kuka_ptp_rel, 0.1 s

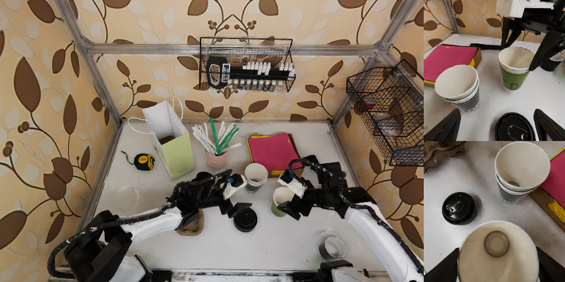R joints 8 63 47 -45 -29 -39, 244 -190 148, 35 53 -77, 82 -58 -3, 87. L joints -45 83 39 20 26 11, 247 -37 171, 29 -89 -35, -95 -30 0, 84. Camera -90 65 887, 62 1 -78, 1 -100 0

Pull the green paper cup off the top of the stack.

R: PTP_REL {A1 -0.16, A2 -0.04, A3 -0.65, A4 0.87, A5 0.00, A6 0.02}
R: GRIP(84.4)
L: PTP_REL {A1 -1.47, A2 0.32, A3 0.41, A4 -1.53, A5 -2.60, A6 -1.30}
L: GRIP(84.5)
